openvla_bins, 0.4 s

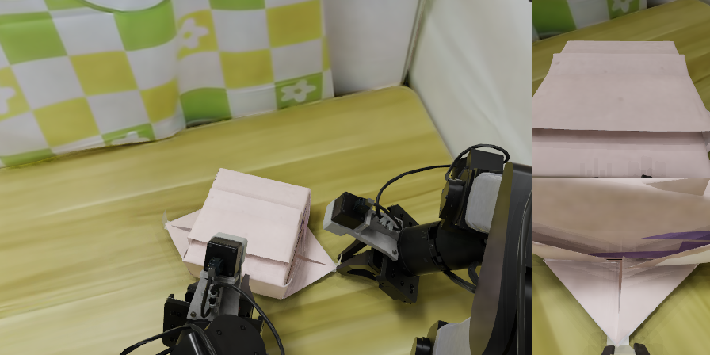R 103 109 783, -71 24 66, 24 -80 55, 12. L -39 121 710, 21 -49 84, 97 22 -12, 24. Camera 726, 0 -57 -82

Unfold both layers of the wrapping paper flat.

132 130 127 128 120 118 0 134 136 122 129 120 117 67
